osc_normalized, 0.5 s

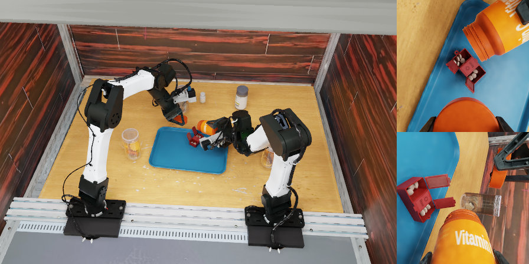R 331 -81 107, 61 69 -39, 30 26 92, 54. L 362 42 123, -2 -51 -86, -94 -29 19, 53. Camera -606 -72 1093, 68 3 -73, 5 -100 1

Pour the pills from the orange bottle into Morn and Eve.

[0.000, -0.001, -0.001, 0.001, 0.003, -0.003, 0.07, 0.000, 0.000, 0.000, 0.000, 0.000, 0.000, 0.08]
